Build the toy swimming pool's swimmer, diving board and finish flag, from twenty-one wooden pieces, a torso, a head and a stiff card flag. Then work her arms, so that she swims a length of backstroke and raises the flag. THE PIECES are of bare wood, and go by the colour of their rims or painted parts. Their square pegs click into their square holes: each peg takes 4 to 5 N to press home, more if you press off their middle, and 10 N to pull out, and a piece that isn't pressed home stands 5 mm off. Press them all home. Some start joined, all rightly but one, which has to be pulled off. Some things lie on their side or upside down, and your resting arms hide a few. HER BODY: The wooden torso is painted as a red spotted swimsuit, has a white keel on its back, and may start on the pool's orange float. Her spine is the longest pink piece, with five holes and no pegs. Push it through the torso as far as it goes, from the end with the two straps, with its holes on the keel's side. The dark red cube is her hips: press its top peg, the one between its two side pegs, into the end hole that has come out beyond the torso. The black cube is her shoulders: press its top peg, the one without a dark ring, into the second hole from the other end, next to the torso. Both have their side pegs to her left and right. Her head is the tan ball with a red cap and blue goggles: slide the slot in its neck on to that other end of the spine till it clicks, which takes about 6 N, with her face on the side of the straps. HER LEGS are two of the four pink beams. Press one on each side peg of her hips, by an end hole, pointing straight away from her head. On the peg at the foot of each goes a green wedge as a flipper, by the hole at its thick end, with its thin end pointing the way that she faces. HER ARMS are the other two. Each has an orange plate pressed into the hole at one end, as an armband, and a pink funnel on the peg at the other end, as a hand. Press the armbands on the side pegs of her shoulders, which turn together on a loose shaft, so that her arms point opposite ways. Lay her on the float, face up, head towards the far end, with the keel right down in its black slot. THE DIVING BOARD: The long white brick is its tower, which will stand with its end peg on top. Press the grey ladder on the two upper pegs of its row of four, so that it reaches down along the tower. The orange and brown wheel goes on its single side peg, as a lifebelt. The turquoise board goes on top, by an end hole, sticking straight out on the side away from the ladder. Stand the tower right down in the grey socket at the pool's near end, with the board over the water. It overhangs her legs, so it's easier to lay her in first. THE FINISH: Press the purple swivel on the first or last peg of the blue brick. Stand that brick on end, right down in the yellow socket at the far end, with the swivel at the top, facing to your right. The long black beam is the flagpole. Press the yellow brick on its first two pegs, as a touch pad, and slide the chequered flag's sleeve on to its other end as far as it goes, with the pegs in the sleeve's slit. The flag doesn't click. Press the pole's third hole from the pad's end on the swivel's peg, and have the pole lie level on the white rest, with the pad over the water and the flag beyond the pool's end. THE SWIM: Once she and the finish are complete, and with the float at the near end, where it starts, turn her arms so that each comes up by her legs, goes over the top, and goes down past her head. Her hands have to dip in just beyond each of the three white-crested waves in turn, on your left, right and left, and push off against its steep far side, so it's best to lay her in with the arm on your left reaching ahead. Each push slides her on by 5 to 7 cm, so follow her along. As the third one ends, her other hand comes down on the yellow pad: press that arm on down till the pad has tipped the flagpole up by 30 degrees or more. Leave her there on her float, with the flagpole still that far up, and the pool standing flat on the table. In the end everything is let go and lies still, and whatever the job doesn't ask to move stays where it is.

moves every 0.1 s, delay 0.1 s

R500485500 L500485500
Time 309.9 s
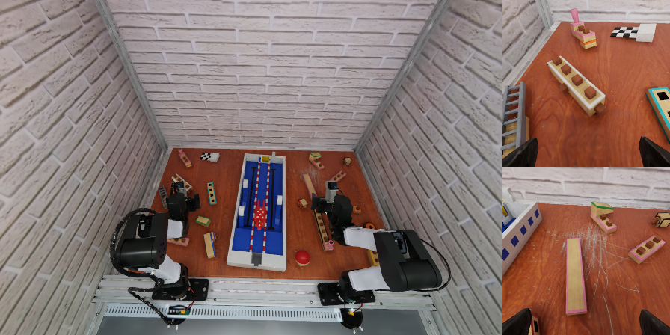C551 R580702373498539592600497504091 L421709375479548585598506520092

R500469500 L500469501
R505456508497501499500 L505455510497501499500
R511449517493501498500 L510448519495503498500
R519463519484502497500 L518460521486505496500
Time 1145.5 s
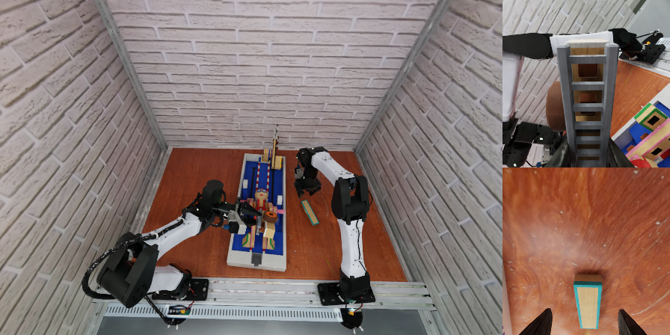C551 R562713374500598482596505527056 L507670326598514483479577439031

R508505485493499494500
R508505485493499494500
R508505486493499494500
R508505485493499494500
R508505485493499494500
R508505485493499494500
R508505485493499494500
R508505485493499494500
R507505487494499495500
R505504490495499496500
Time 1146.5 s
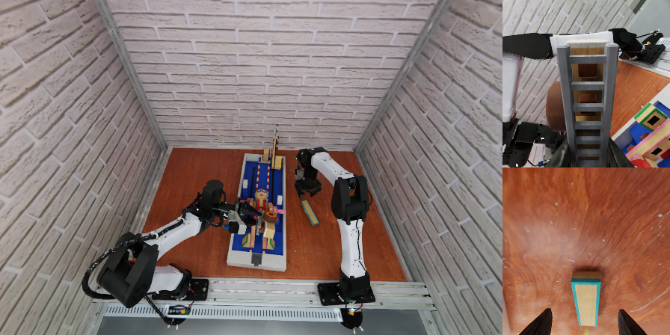C551 R564714372503597478596503527056 L507670326598514483479577439031

R504502495497500498500
R502500497
R502499499
R501499499
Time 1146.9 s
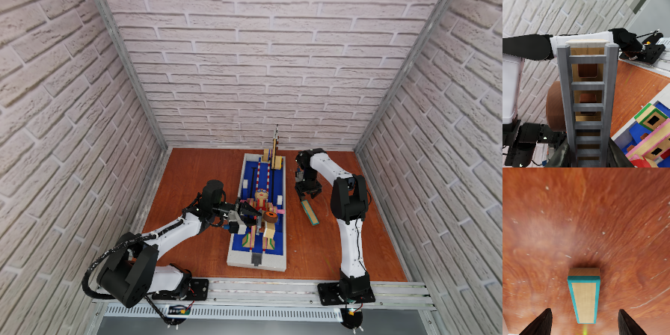C551 R564715370505597475596502527056 L507670326598514483479577439031

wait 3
R500506498
R500511497499499499500
R499513496
R499513500
R498512502
R499512504
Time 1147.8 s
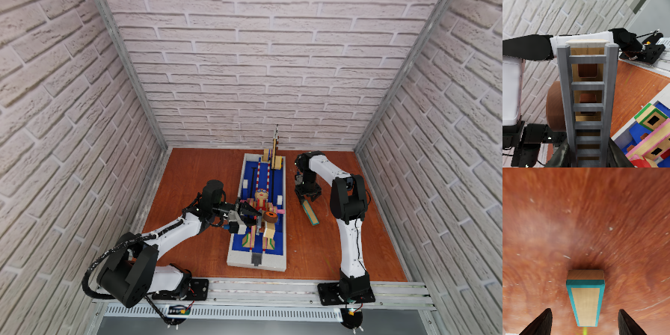C551 R564718368506596473596502528056 L507670326598514483479577439031

R499512503
R499512504
R499512503
R499509504
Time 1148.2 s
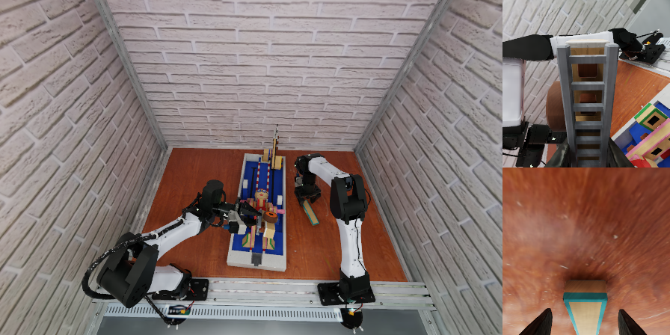C551 R564721367506596473596502528056 L507670326598514483479577439031

R499507504
R499504505
R499503505
R499503504
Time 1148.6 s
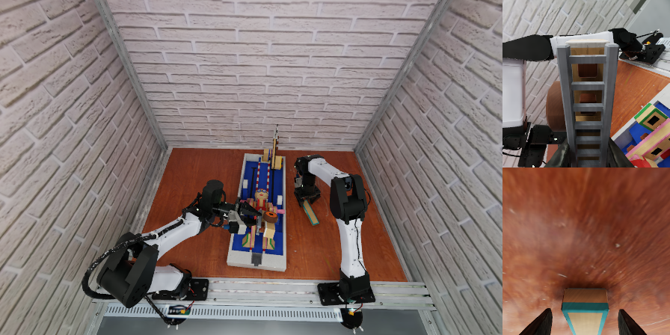C551 R564722368506596473596502528056 L507670326598514483479577439031

R499502503
R499502503
R499502503
R499502503
R499502503
R500502503
R500501502
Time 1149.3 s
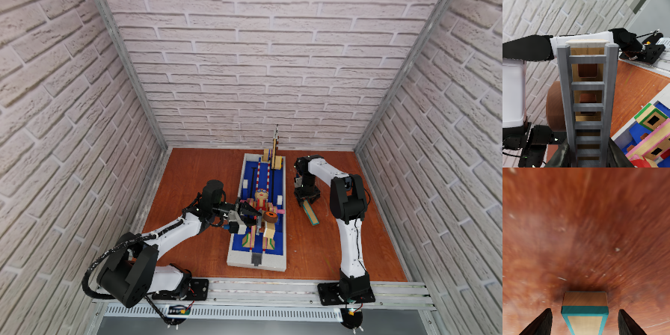C551 R564723368506596474596501528056 L507670326598514483479577439031

hold
hold
hold
R500499501500500500460
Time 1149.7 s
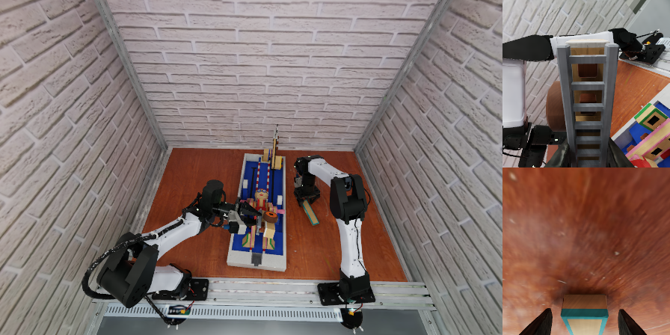C551 R564723368506597474596501528056 L507670326598514483479577439031

R500500500500500500460
R500499501500500500463
R500499500500500500470
R500499500500500500470
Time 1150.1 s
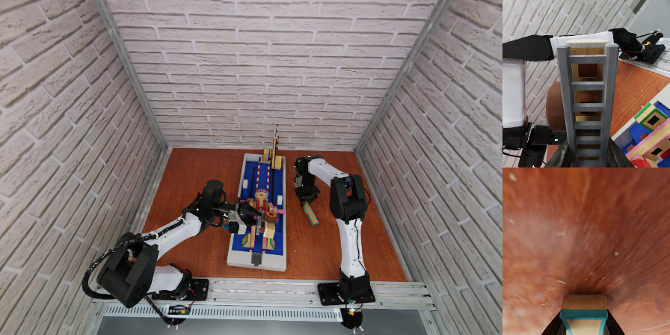C551 R564723368506597475596501528031 L507670326598514483479577439031

R500499500500500500470
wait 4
L495500506493496502490
L491500513486492504490
L484501519476487506490
L481500523470484507490
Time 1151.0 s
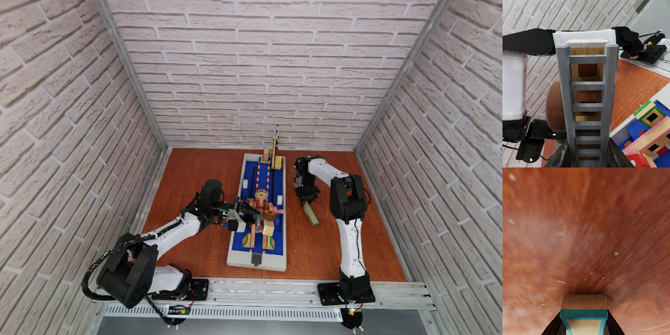C551 R564723368506597475596501528031 L504671328598515488481570431031

R500496500 L478499524466482507490
R500492500 L478499525464481507490
R499477500501499500490 L477498525464480506490
R497462499 L477498524464479506490
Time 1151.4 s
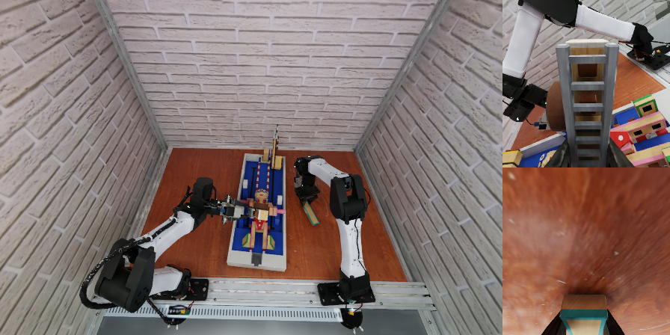C551 R564723368506596474596501528031 L497671335598520499491541409031

R490451496505494499490 L476498521463479505490
R484444491507490498490 L475498520463479504490
R472436482513483495490 L474498518463478502490
R463429478518477494490 L473499517463478501490
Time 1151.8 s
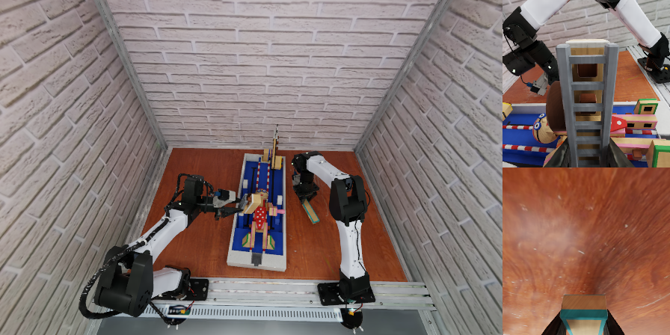C551 R559712366511597478593498536031 L489671341596526512510507401031

R457430473522474493490 L473499514464478500490
R457435471524473492490 L473498513464478500490
R459443471525474492490 L473498511465478499490
R459448474526474492490 L473497510465478498490
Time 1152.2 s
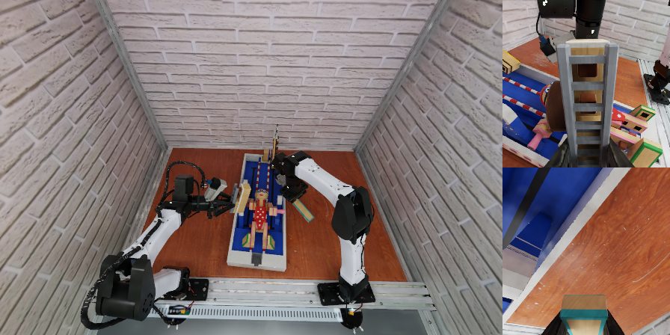C551 R541693356520598505576481562031 L480672345592532522532472409031

R457451476529475494490 L473498508465477496490
R454451478531476497490 L473498506465477496490
R451453479533477500490 L473497504466477495490
R448454480534478502490 L473496503467477494490
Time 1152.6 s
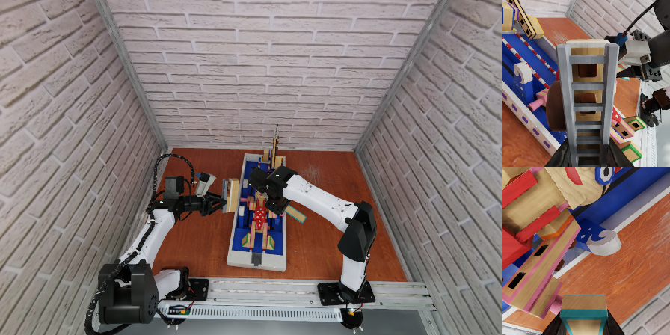C551 R524682345520592535551460576031 L472672347587538531548442434031

R445457481535479505490 L473497501467476493490
R442459480535480508490 L474497499467476493490
R439462480536481512490 L475497497467476492490
R435462479536481514490 L475496496468476491490
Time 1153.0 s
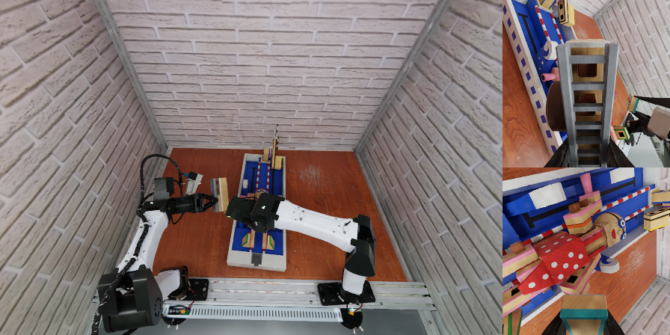C551 R505676334506578563530439573031 L463672347582543538555422470031

R434466479534483517490 L476497495469476490490
R433468480533485520490 L477497494469476490490
R442476485528489520490 L481497493473479491490
R450481489523492519490 L483496493476481492490
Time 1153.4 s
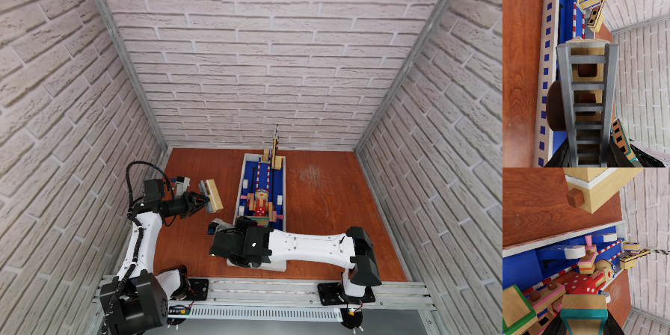C551 R486673324483558580522423560031 L456672346577547544549413508031

R460485497517495516490 L489496492481485494490
R467488502514498514490 L492496492485488495490
R475490506510499512490 L496495492489492497490
R479491507508500510490 L498495492492494498490
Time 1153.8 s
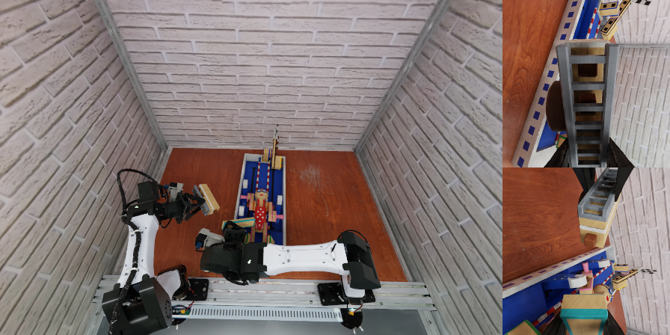C551 R476674322473546585525418552031 L453672343574550545541413529031

R484490508506500509490 L500494493495496500490
R486490510505501508490 L501494493497497501490
R489491511504502507490 L502495494
R491492512504502506490 L502496495
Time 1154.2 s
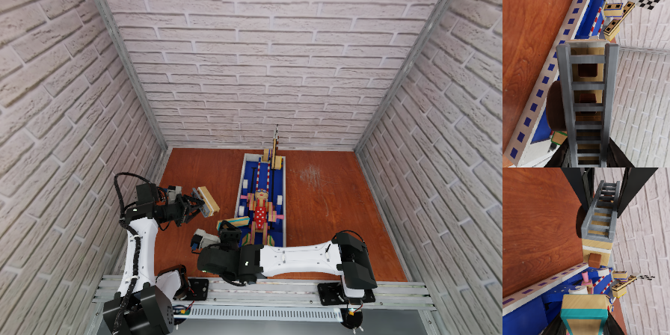C551 R473674323470543585525418550030 L454670341573550546539414533031

R492491512503502506490 L502497496
R493489512503502506490 L502499496
R495488512503503507490 L501499497
R495489509502502507490
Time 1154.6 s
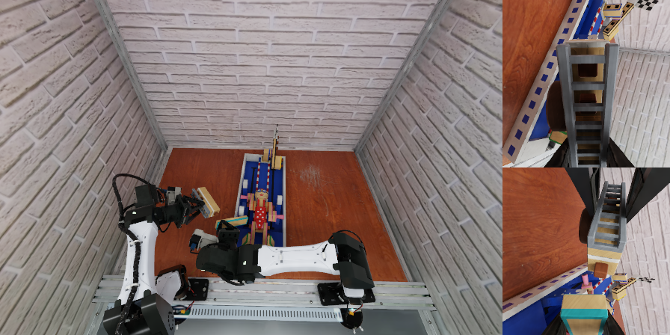C551 R472675324470542586525417550030 L454669339573550547538414533031

R495489508502502507490
R495489508502502506490
R496489508502502506490
R496489508502502506490
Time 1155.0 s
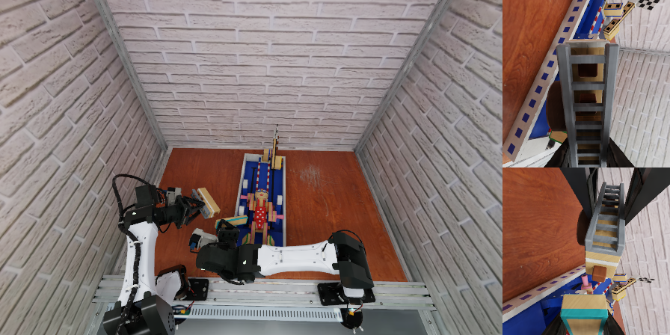C551 R472675324470542586525417550030 L454670339572551546538414535031

R496489508502502506490
R496489507502502506490
R496489507502502507490 L500498502
R496489507502502507490
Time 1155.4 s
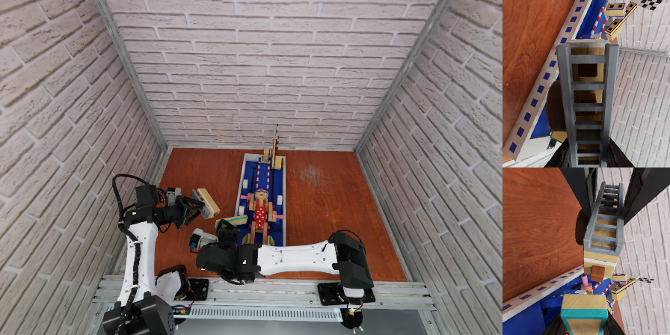C551 R472675324470542586525417550030 L454669339572552546539415535031

R496489507502503507490
R496489507502503506490
R496489507502502506490
R496489507502502506490
